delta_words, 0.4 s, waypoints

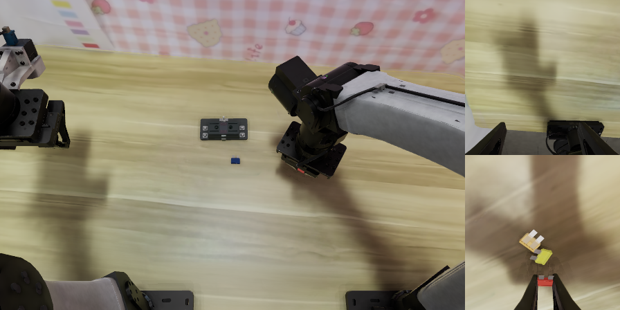R 133 595 213, 2 100 -4, 85 -4 -52, 17. L -285 432 194, -1 100 0, 100 1 0, 76. Camera 622, 0 93 37, 100 0 0

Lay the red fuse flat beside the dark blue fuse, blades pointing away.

R left 2 up 14 away 3 tipaway 2 tipleft 1 close 5 L right 0 tipaway 0 close 1
